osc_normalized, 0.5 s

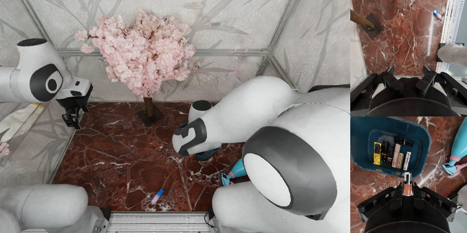R 304 -169 106, -1 0 -100, -75 -66 0, 21. L 333 311 329, 1 2 -100, -100 -2 -1, 85. Camera -117 -76 872, 65 0 -76, 0 -100 -1

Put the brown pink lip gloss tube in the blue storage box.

[0.299, -0.230, -0.078, 0.001, -0.012, -0.218, 0.99, 0.000, 0.000, 0.000, 0.000, 0.000, 0.000, -1.00]
